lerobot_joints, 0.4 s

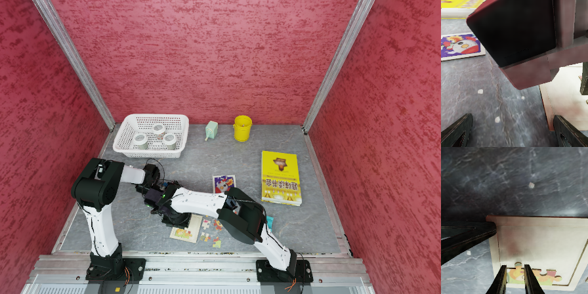R joints 68 126 99 -61 0 78, 158 95 26, 1 3 -100, -17 -99 -3, 18. L joints -10 117 54 -31 67 95, 258 104 15, -19 -90 -40, -98 21 1, 93. Camera -118 -66 866, 63 0 -78, 1 -100 1
{"right_j1.pos": 68.1, "right_j2.pos": 125.9, "right_j3.pos": 99.1, "right_j4.pos": -60.9, "right_j5.pos": 0.2, "right_j6.pos": 78.1, "right_grip.pos": 20, "left_j1.pos": -10.2, "left_j2.pos": 116.9, "left_j3.pos": 53.5, "left_j4.pos": -31.4, "left_j5.pos": 66.7, "left_j6.pos": 94.8, "left_grip.pos": 99}

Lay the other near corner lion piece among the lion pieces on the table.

{"right_j1.pos": 68.5, "right_j2.pos": 128.1, "right_j3.pos": 99.3, "right_j4.pos": -61.2, "right_j5.pos": 0.1, "right_j6.pos": 78.1, "right_grip.pos": 18, "left_j1.pos": -10.3, "left_j2.pos": 116.9, "left_j3.pos": 52.7, "left_j4.pos": -29.4, "left_j5.pos": 63.8, "left_j6.pos": 95.2, "left_grip.pos": 100}
